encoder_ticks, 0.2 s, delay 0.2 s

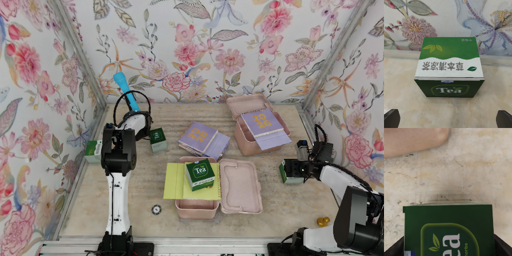R joints -17 81 40 -19 -9 -15, 317 -374 67, 52 0 -85, 0 -100 0, 77. L joints -2 138 107 -74 -59 -105, 422 433 80, -9 87 -49, 100 9 -3, 92. Camera -128 67 886, 63 0 -78, 0 -100 0
1855,2969,2500,1836,1946,1880,77,2029,3615,3264,1211,1372,856,92

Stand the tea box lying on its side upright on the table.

1843,2903,2548,1720,1934,1875,92,2060,3606,3214,1310,1364,920,92
